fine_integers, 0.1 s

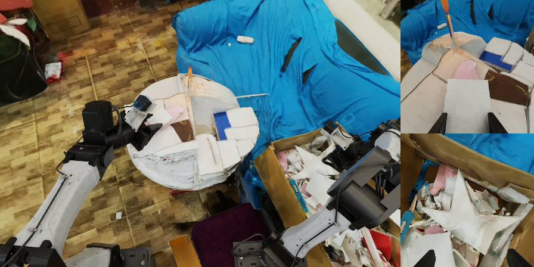R 291 -480 243, 32 22 -92, 61 -79 2, 73. L 366 90 390, 60 -62 -51, -75 -65 -8, 41. Camera -10 -32 1044, 45 -1 -89, -5 -100 -1
29111,-48010,24276,-28222,-9694,-5712,7323,36614,9011,38990,22232,-10772,13151,4102

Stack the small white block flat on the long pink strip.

29026,-47310,22341,-27788,-9601,-5793,7310,36116,9090,38037,22089,-10755,13049,0
